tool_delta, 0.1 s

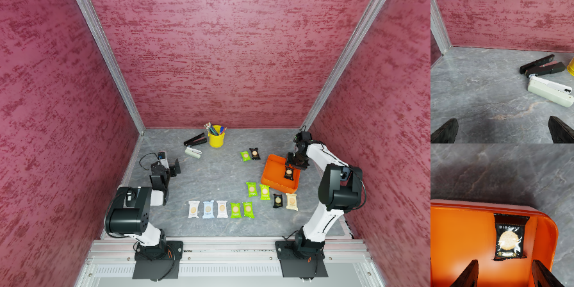R 433 811 523, 8 97 22, 94 0 -33, 54. L -244 778 526, -5 28 96, 100 -5 7, 92. Camera 893, 1 77 64, 100 -1 0

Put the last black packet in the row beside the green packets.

R497502503497500501501 L500500500500500500501
